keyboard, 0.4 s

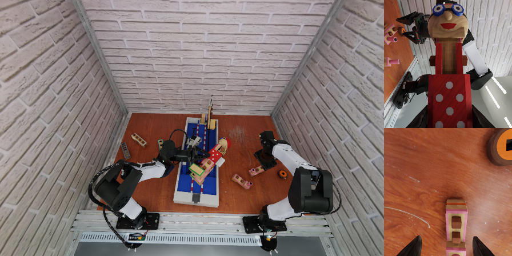R 411 811 400, 21 97 13, 36 5 -93, 56. L 78 645 345, 99 -6 -11, -6 -100 -3, 46. Camera 890, 1 78 63, 100 -1 0

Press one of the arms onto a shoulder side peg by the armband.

R> x1 L> x46
